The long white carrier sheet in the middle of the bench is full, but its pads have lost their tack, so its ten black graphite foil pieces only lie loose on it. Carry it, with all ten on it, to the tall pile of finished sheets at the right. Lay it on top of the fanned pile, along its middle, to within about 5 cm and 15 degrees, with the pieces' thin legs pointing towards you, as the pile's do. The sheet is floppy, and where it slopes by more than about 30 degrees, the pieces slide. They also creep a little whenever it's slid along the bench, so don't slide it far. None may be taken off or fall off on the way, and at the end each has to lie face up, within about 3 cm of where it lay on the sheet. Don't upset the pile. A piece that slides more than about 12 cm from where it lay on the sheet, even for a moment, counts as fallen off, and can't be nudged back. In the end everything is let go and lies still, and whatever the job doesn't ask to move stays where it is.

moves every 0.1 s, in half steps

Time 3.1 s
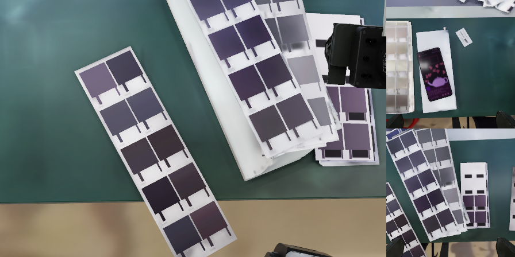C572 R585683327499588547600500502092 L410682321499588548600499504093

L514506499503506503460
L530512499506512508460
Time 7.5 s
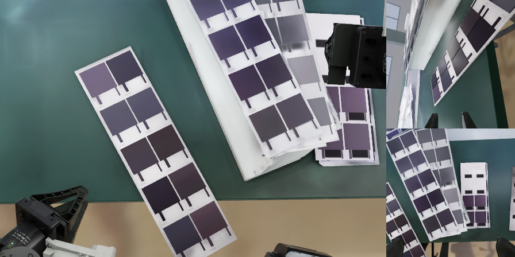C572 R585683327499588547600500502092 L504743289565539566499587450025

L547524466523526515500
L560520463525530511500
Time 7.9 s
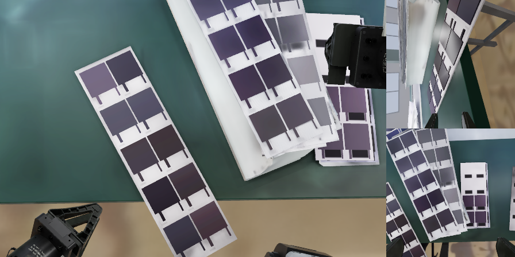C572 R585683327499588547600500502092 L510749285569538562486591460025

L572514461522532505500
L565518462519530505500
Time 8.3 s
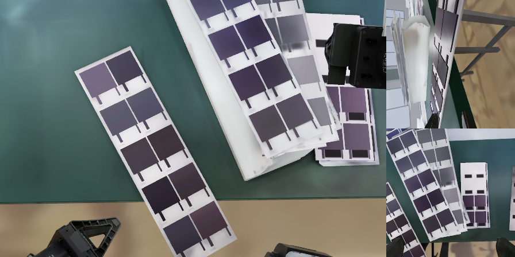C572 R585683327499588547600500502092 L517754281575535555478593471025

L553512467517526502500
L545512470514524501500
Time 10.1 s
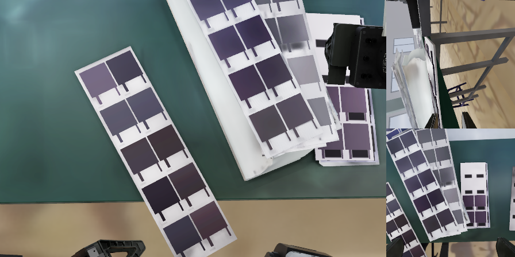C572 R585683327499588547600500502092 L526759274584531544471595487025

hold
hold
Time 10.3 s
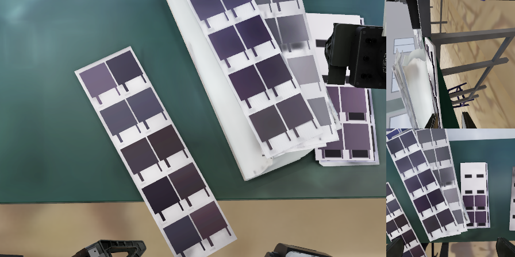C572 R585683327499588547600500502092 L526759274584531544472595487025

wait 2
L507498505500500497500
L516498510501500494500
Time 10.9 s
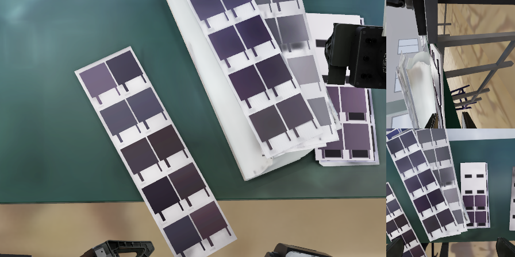C572 R585683327499588547600500502092 L530759274586526543476596489025

L545498530508498488500
L545500533508498488500
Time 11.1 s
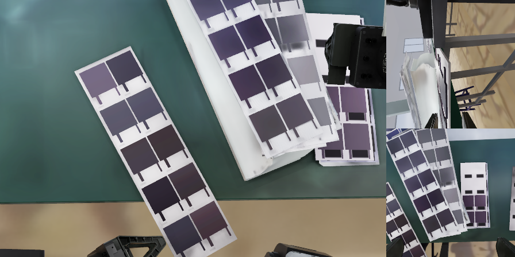C572 R585683327499588547600500502092 L535758276587522544481598490025

L536502528506500492500
L528502524505500493500
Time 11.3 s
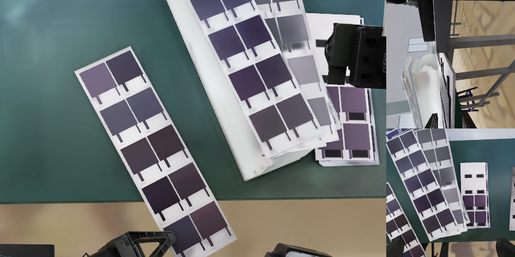C572 R585683327499588547600500502092 L538758278588518545484598492025

L514500517
L506498511
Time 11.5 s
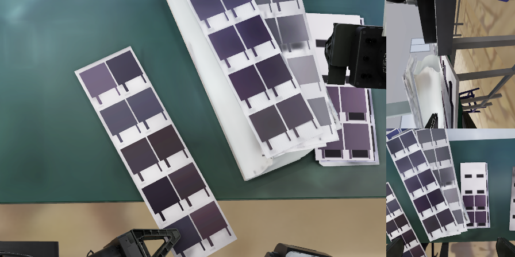C572 R585683327499588547600500502092 L539758278588517544485599493025

L499496508502498499492
L498494510502498499492
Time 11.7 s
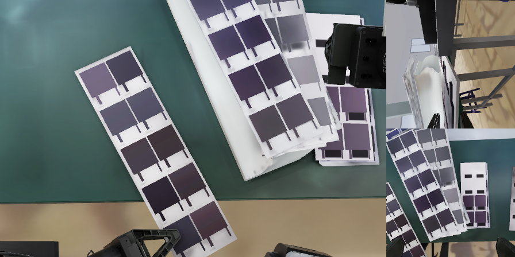C572 R585683327499588547600500502092 L539758278588516544485599493020

L498492510502498499491
L498492510500498500495
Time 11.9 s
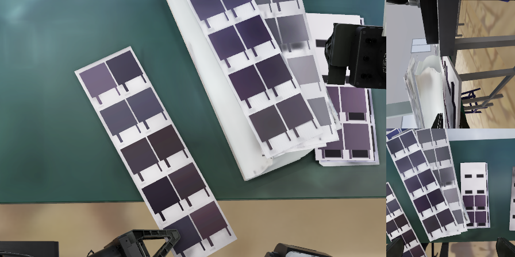C572 R585683327499588547600500502092 L539758278588516544485599494015

L498488510502498499494
L498486510
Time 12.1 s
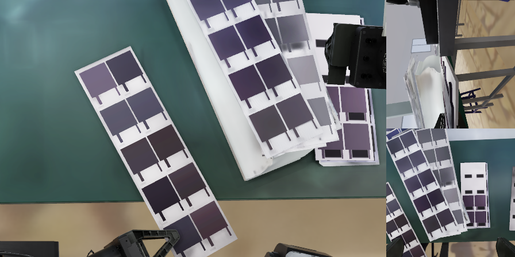C572 R585683327499588547600500502092 L539758278588516544485599494010

L498484510
L498482510
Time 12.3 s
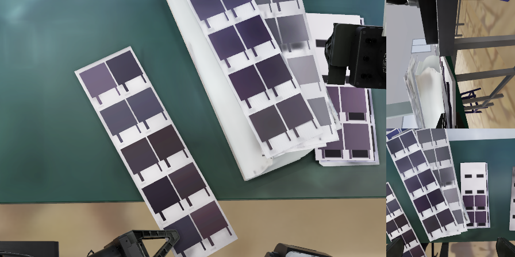C572 R585683327499588547600500502092 L539758278588516544485599494009

L498480510500498497492
L498478510500498497492
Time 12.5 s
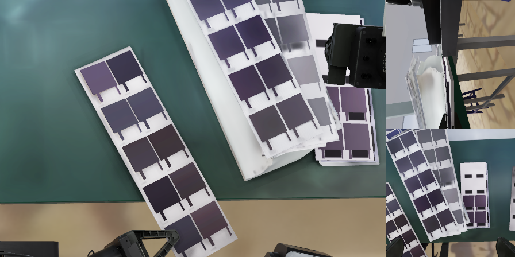C572 R585683327499588547600500502092 L540757278588515544486599495004

L496482508500496497500
L492492506
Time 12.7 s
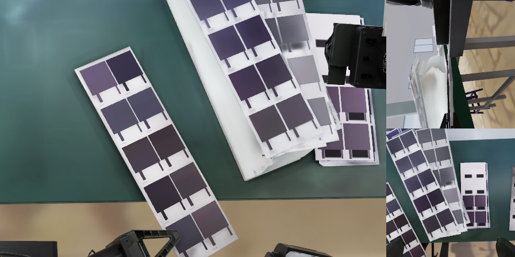C572 R585683327499588547600500502092 L540756278589514544487599495003

L489494506498490501500
L487494506498488501500
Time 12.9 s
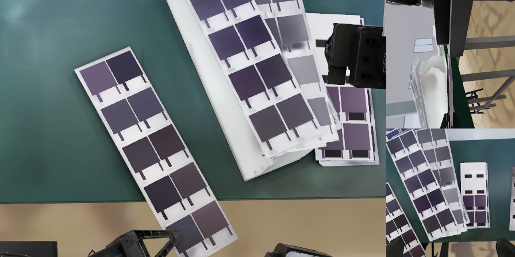C572 R585683327499588547600500502092 L540756278588514545487599495003

L482494507500482500499
L479494507500478500499
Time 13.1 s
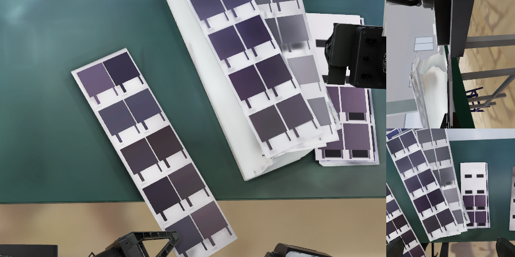C572 R585683327499588547600500502092 L540756278587513547487599495003

L475496505498474501499
L474498506497472500499
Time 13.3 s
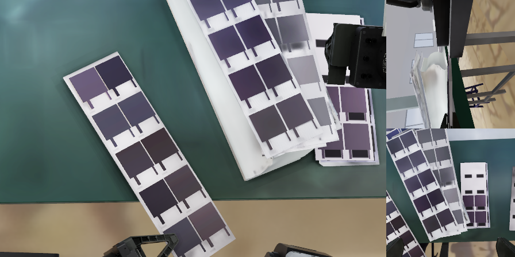C572 R585683327499588547600500502092 L539756277586513550487599495003

L471496509499470498499
L469498510497468497499
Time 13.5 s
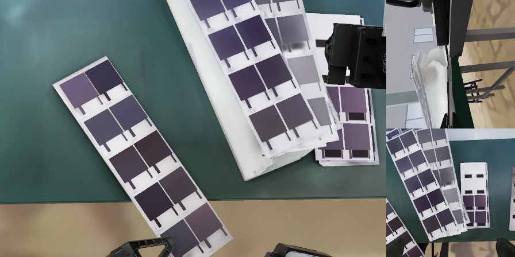C572 R585683327499588547600500502092 L538755276583513554488599495003

L469498510500466497499
L469500510500464497499
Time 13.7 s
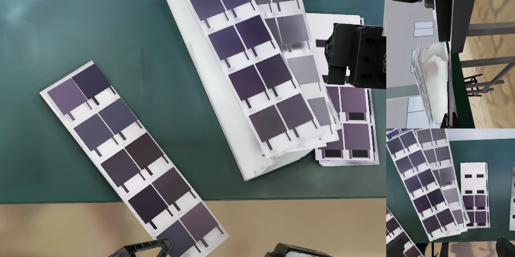C572 R585683327499588547600500502092 L536755275580512559489599495003

L470504511500464497499
L470506511500464497499
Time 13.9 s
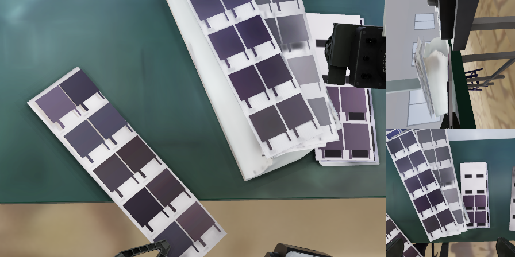C572 R585683327499588547600500502092 L535755275576511564490599495002

L468508511500464497499
L468508508502464496499
